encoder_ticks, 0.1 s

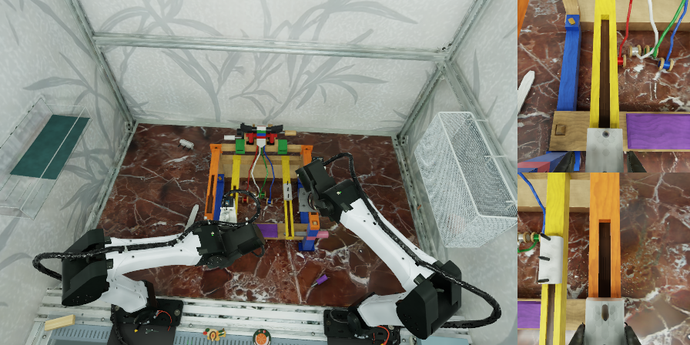R joints 35 78 72 -55 17 28, 296 -158 198, 53 2 -85, 4 -100 1, 26. L joints -65 81 54 -41 -43 -60, 226 79 133, 73 3 -69, 5 -100 1, 37. Camera -155 -23 967, 57 3 -82, 6 -100 0
2448,2938,2864,1417,2246,2369,26,1305,2967,2668,1584,1559,1360,37

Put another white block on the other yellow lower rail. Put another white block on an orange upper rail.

2421,2975,2894,1430,2226,2345,23,1346,2988,2744,1490,1671,1373,36
